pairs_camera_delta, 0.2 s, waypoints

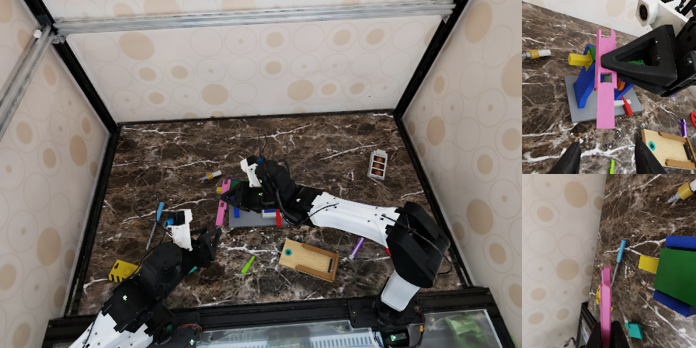R -96 64 837, -85 3 52, 51 30 81, 6. L -131 150 785, 45 -47 76, 85 -4 -52, 45. Camera 927, 0 -54 -84

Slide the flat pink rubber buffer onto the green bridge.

R: position x=+0 y=-1 z=+0 rotation rx=+0.3 ry=-0.8 rz=-0.2 grip=-6 | L: position x=+6 y=-3 z=+14 rotation rx=+0.0 ry=+0.1 rz=+0.2 grip=+1
